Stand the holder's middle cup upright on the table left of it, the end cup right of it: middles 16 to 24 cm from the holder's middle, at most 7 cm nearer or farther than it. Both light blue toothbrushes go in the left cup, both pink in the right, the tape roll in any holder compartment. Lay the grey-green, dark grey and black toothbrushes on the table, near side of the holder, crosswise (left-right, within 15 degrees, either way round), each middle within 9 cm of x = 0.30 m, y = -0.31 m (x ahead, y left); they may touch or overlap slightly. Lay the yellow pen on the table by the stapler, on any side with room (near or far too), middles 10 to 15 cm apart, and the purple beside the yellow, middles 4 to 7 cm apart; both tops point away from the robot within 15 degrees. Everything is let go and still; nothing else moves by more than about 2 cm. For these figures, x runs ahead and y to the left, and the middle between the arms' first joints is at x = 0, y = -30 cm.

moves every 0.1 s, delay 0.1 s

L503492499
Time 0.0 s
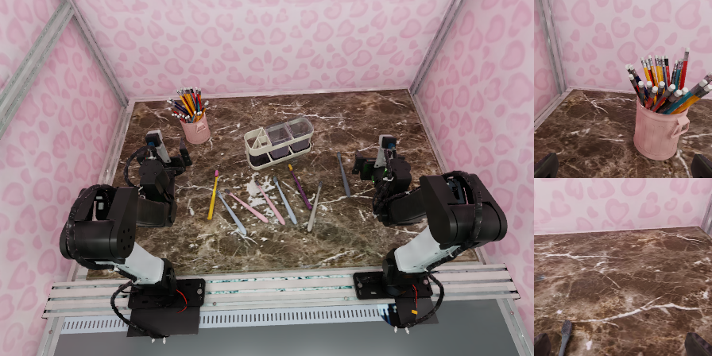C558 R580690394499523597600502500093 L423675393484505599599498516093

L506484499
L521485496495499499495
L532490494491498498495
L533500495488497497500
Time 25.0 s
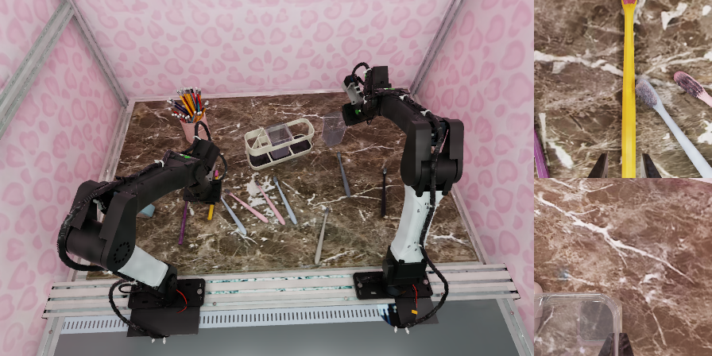C558 R563691431472580554592507538003 L453707359500598520600500495023

R500500496
R499500495
R499500495
R500500496
R500500496
R500500495
R500500495
R500500496
R500500496
R500500496
R500500496
R500500496
R500500496
R500500496498499499518 L500502502499500500510
R500500496498499499518 L500504504499500500510
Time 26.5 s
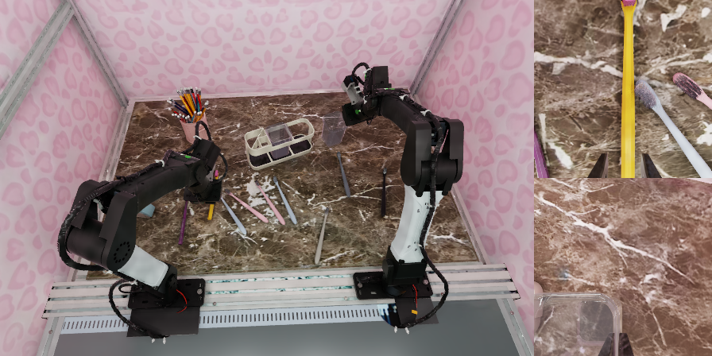C558 R563691431472580553592506539005 L453707360500598520600501496025

R500499497499500499513 L500506506499499500505
R500495503 L500506506
R500493506503501500500 L501507505
R501491507504501500500 L501507505
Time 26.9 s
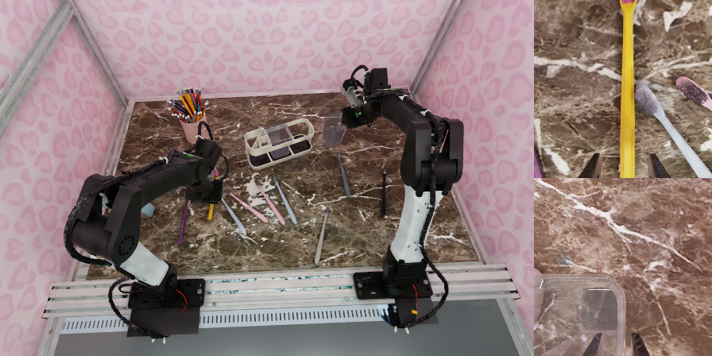C558 R563693428472583549591507540019 L454709360499599517600502496032

R501490508505501500500 L500508504
R501490509505501501500 L500510502
R501490509505502501500 L499513500
R500489509505502501500 L498515498
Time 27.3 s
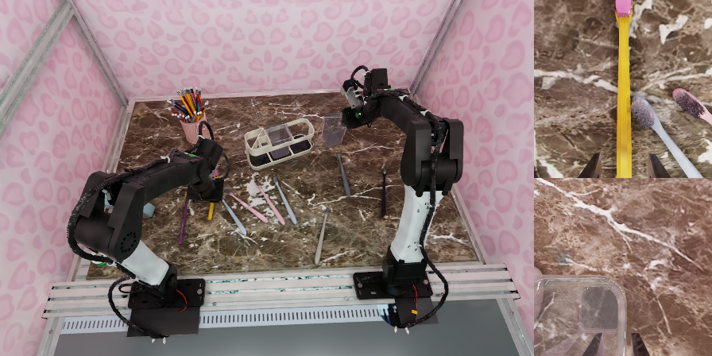C558 R563693427472583548591507540019 L454710362500598519600501496032

R499489508505501501500 L497516497
R500489509505501501500 L497515497
R500489509505502501500 L498514497
R500489509505501501500 L497514497
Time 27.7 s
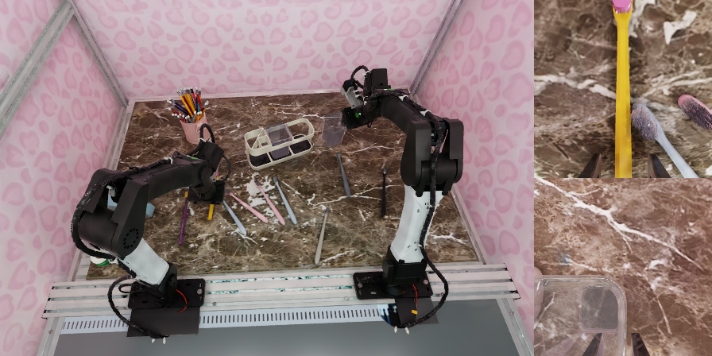C558 R563693427472583548591507540019 L454713362500598519600501496032

R500490509505501501500 L497515497
R500489509505501501500 L497515497
R500500500500500500500 L500500500
hold
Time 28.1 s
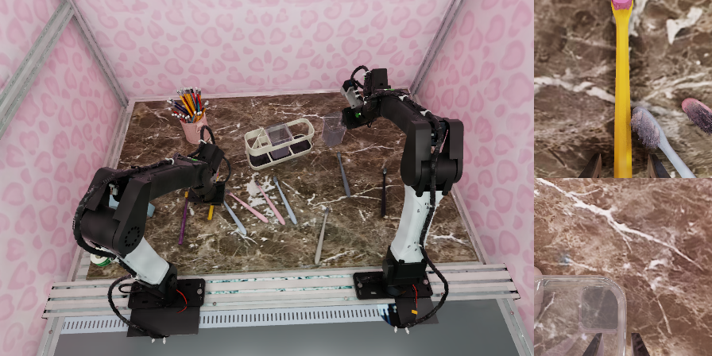C558 R563693427472583548591507540019 L454714362500598519600501496032

hold
R500497504
R500495506 L499501499500500500467
R500495506503501501500 L499500499500500500467
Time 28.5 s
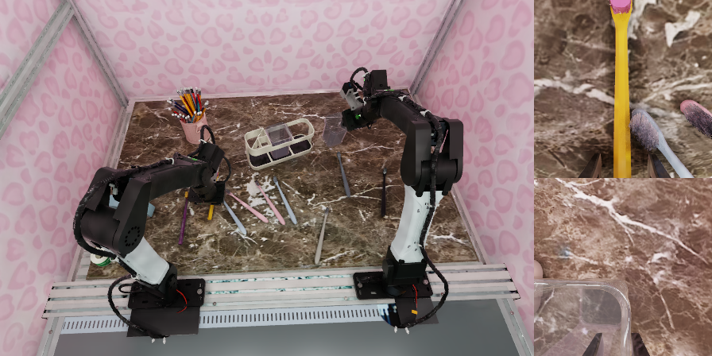C558 R564694426472584546591508541019 L455714363500598519600501496022

R500495506503501501500 L499500499500500500488
R499495506503501501500 L499500499500500500490
R499495506503501501500 L499500499500500500490
R499494506503501501500 L499500499500500500490
R500494506503501501500
R500494506503501501500
R500494506503501501500
R499494506503501501500
R499494506503501501500
R499494506503501501500
R499494506503501501500
R499494506503501501500
R500495506503501500500
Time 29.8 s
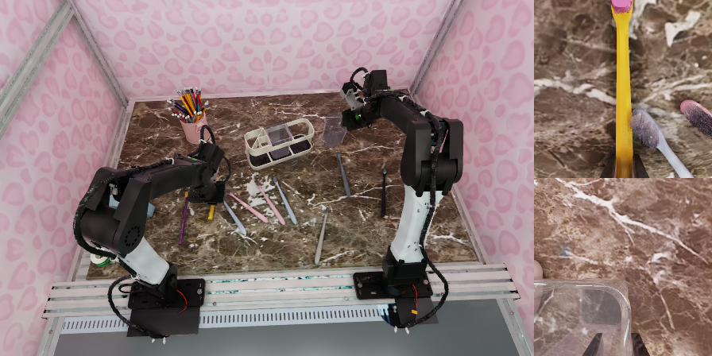C558 R564694426472584547591508541019 L455714363500598519600501496011

R500495505
R500496504
R501497503
R501497503
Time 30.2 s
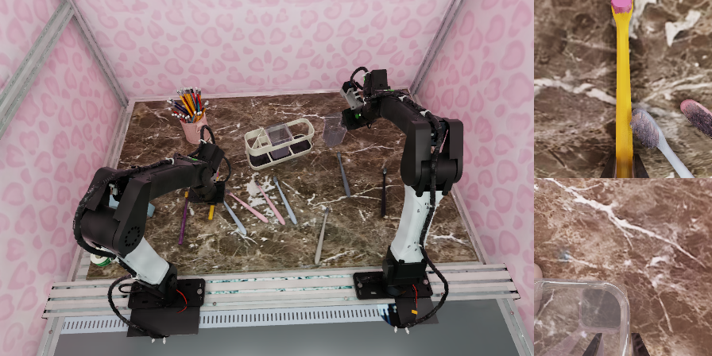C558 R563694427472583548591507541019 L454714362500598519600501496011

R501497503
R501497503
R501497503
R501497503
R501497503
R501497503
R501497502
R501497502
R501479502 L499490499
R501461502 L497480499
R500453501 L486476493
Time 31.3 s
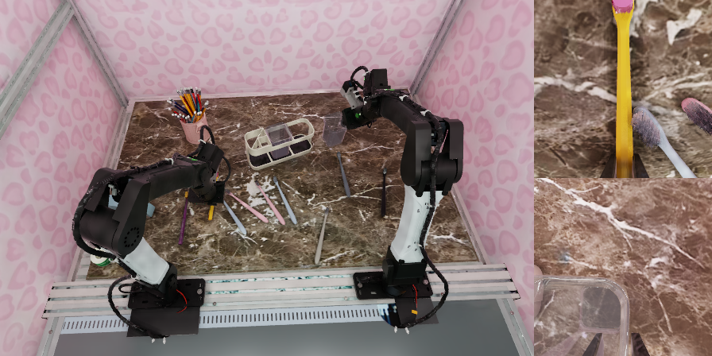C558 R564690428472583548591507540019 L454713361500598519600501496011

R499455498 L476474489501499500490
R499470492 L476480489
R487479487498500500500 L472489482498500500490
R475483485500500501500 L470495477497501500490
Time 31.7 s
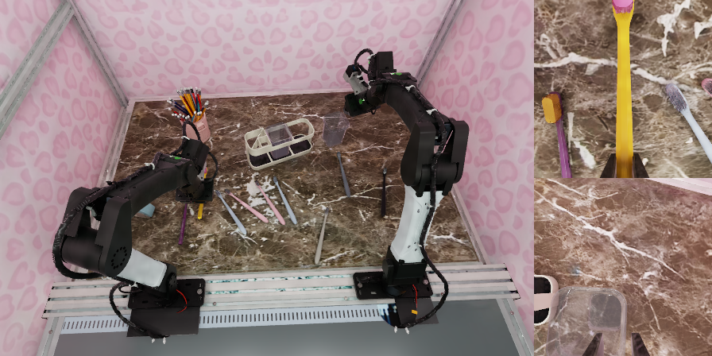C558 R564680429472582550592507540019 L447705360499597522600501500011

R466484484502500501500 L468496476497501500490
R459486483504500502500 L470495478
R458489485506501502500 L472497480498503499490
R458491488507502502500 L472499480498503499490
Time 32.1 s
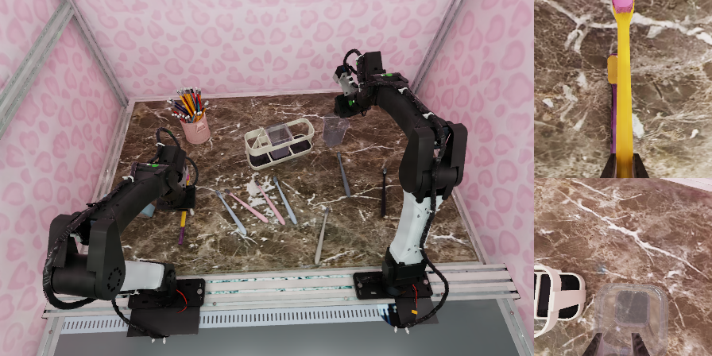C558 R551678423470581550591508541019 L433704351497598521600502505011

R471491494507503502500 L483500485498504499490
R471490496508503502500 L487502488499505498490
R470490496508504502500 L488505490499505498490
R462490492509503502500 L483508488499503498490
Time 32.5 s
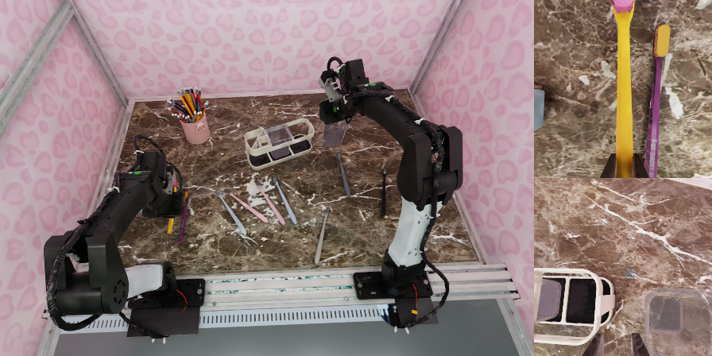C558 R542678420469579553591508541019 L426704346496598519600503506011

R469489494508502502500 L490505493500504498490
R470489495508502502500 L495507497501505498490
R474488497508504502500 L499508501502505498490
R473490495508504502500 L498509502502503498490
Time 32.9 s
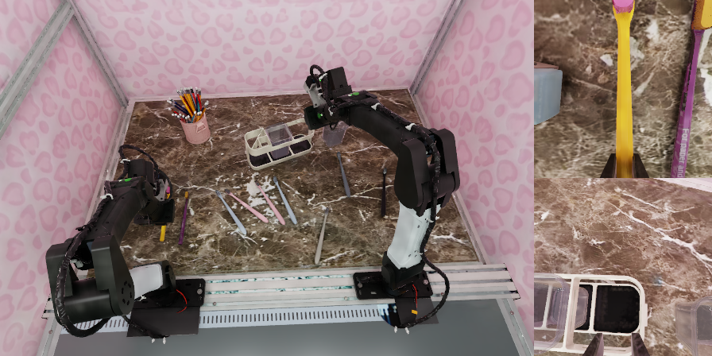C558 R530678417468576557591507541019 L421707342497599517600502506011

R472490493507502502500 L498507504503503498490
R480490496506502502500 L499505507504503498490
R487491499506503502500 L500506507503503499490
R490493499506503501500 L502506508503503499490
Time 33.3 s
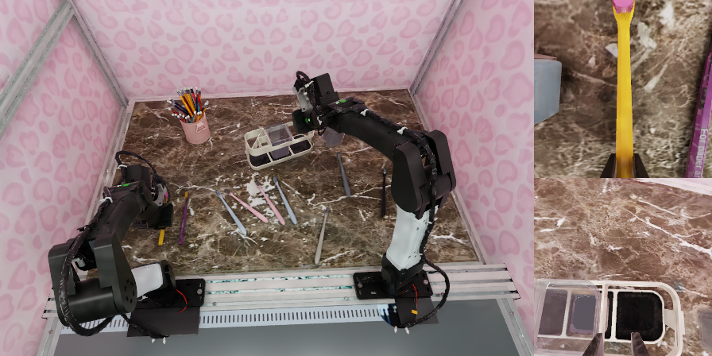C558 R522678414467574559591507542019 L420710341497599517600502505011

R490495498505502501500 L502506508503502498490
R489494498505502501500 L502506507502502498490
R490494498505502501500 L502507507
R491495498505501501500 L502506507
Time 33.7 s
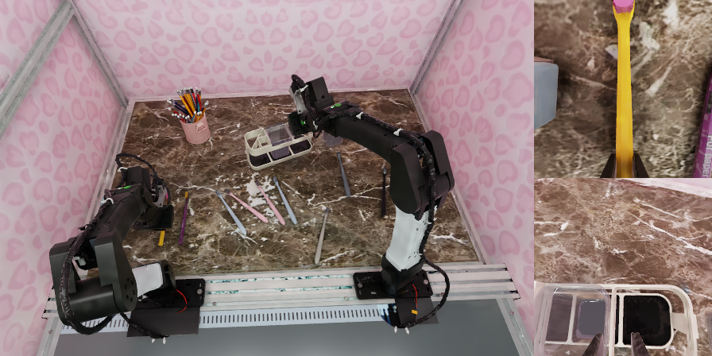C558 R519678414468572561591506540019 L420711341497598518600502505011

R491496498504501501500 L502506506
R493495499504501501500 L502505506
R495494500504501501500 L503504506
R497495499503501500500 L503502506
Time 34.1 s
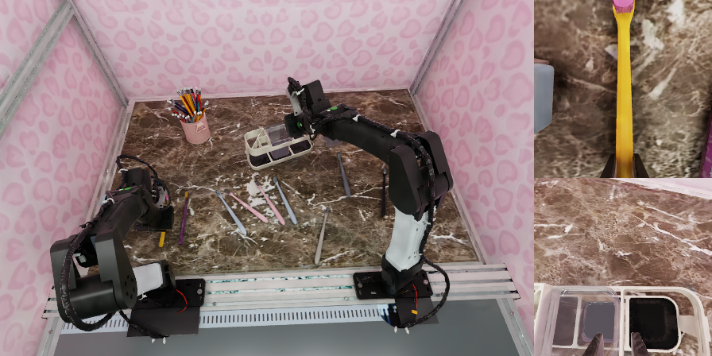C558 R517679413467570563591506540019 L420713341497598518600502505011

R498496499 L503501506
R498495499 L503501506
R498495499 L503501506
R498495499 L503501506
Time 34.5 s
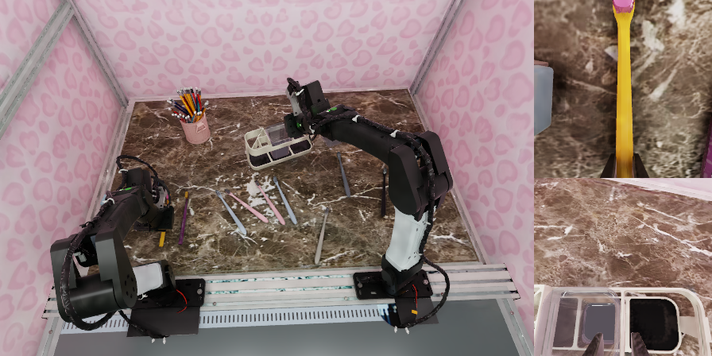C558 R517679413468570563592506540019 L420713341497598518600502505011

R498495499 L503501505
R498495499 L503501505
R498495499 L503500505
R499496499 L502500505
R500496499 L502500504
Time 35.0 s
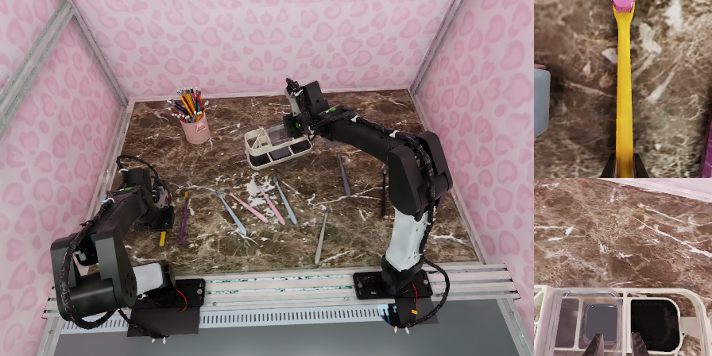C558 R516678413468570564592505540019 L420713341498598518600501504011

R500497500 L502500504
L502500504
L502500504
L502500504
L502500504
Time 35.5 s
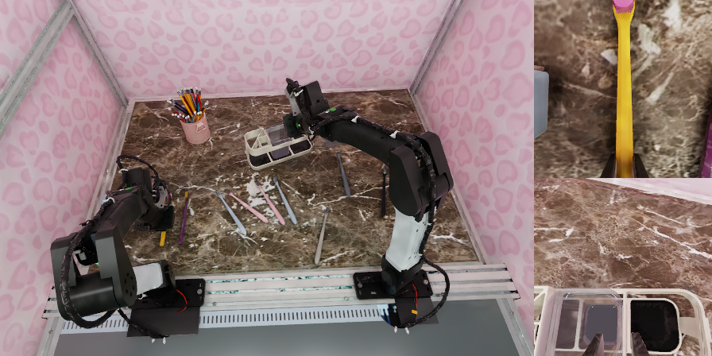C558 R516678413468569565592505540019 L420714341498598518600501504011

L501499503
L501499502
L500499502
L500499502
L500499502
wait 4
R499506506500501500500 L500499501501500500514
R498510510500502500500 L500498501501500500514
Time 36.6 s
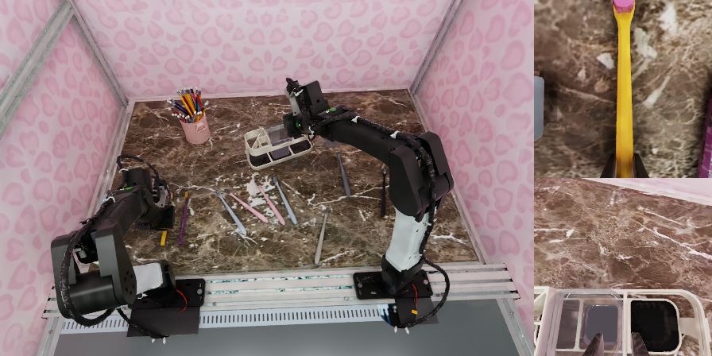C558 R516678413468569565592505540019 L420714342499598519600500503011

R497513514 L500499501501499500512
R496517515499503500500
R497521513
R498521510
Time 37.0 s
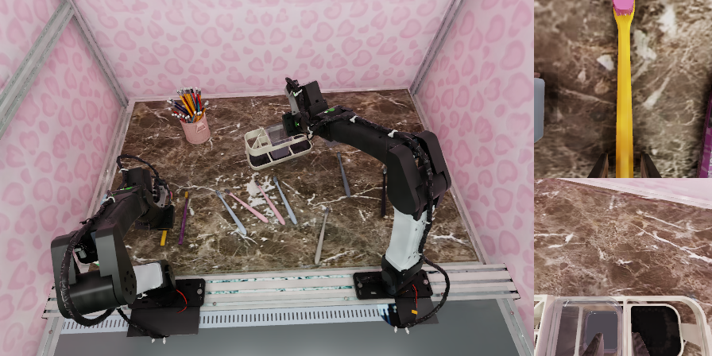C558 R516679415468568566592506538019 L420714342499598519600500503023

R499519508
R500520507
R500525505
R501528503497501498500
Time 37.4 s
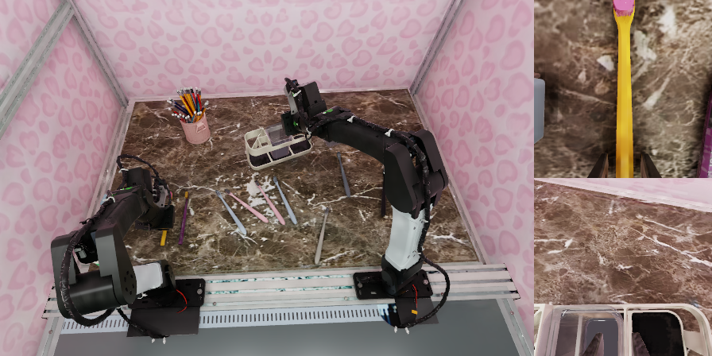C558 R515679416468566568592507538019 L420714342499598519600500503023

R502528502496501497500
R502524502496500497500
R501521503497500498500
R501521503497500498500
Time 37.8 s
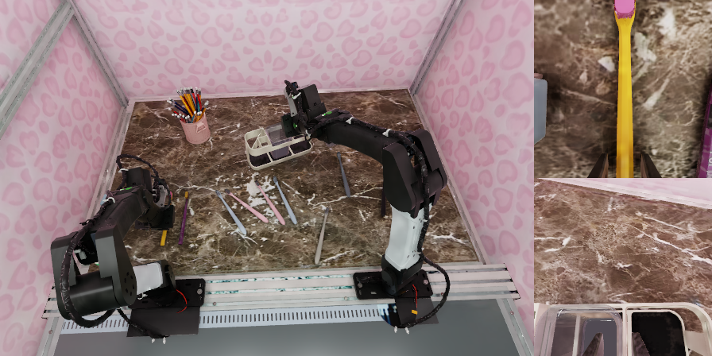C558 R515681416468566568593506537019 L420713342499598520600500504023

R501521502497500498500
R502521502496500497500
R502522501496500497500
R502521502496500497500
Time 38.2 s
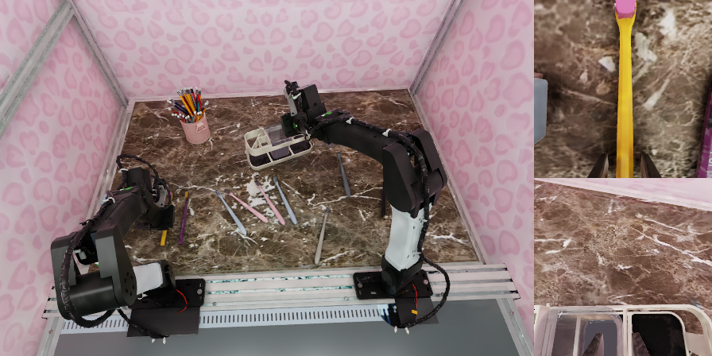C558 R515680417468566568593507537019 L420714342499598520600500504023

R502521501496500497500
R502522501496500497500
R502521501496500497500
R502521501496500497500
R502521502496500497500
R502521502496500497500
R502521501496500497500
R502521501496500497500
R502521501496500497500
R502522501496500497500
R502521501496500497500
R502519501496500498500
R502515501497500498500
R502514501497500498500
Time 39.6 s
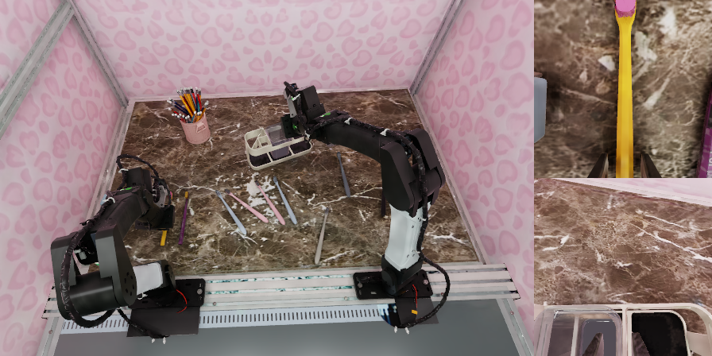C558 R515682417468567567593506537019 L420714342499598520600500504023

R502514501497500498500
R502514501497500498500
R502514501497500498500
R502517501497500498500
R502518501
R502515501
R502511501
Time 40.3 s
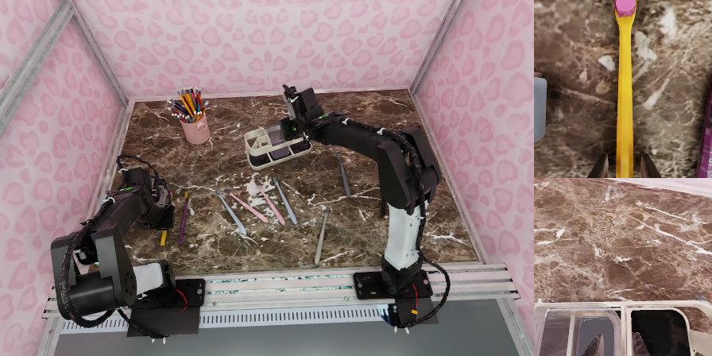C558 R515686417469569566593506537019 L420714342499598520600500504023

R502507502
R502505502
R502504502
R502504501
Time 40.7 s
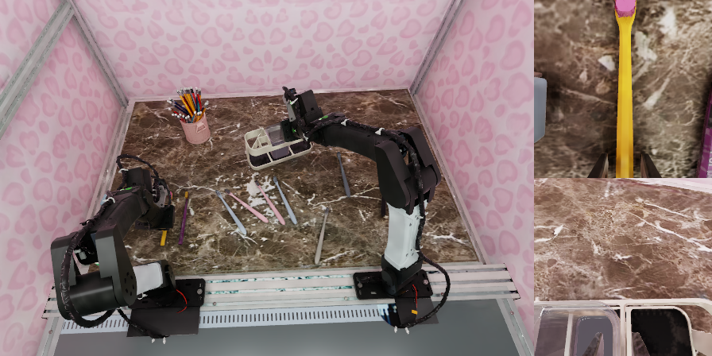C558 R515687417469569566593506537019 L420714342499598520600500504023

R502504501
R502504501
R502504501
R502504501
R501503501
R500503501
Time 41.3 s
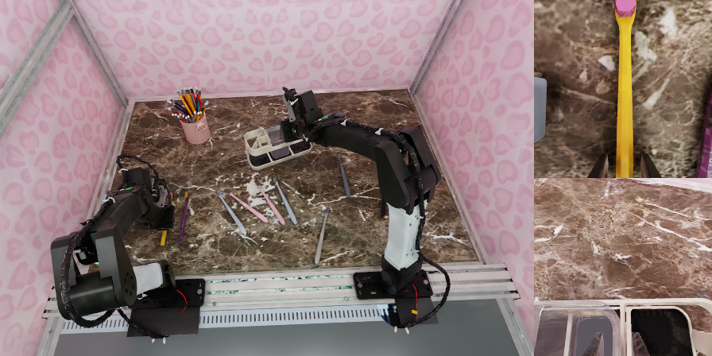C558 R515688417469569566593506537019 L420714342499598520600500504023

hold
hold
hold
R500500500500500500481
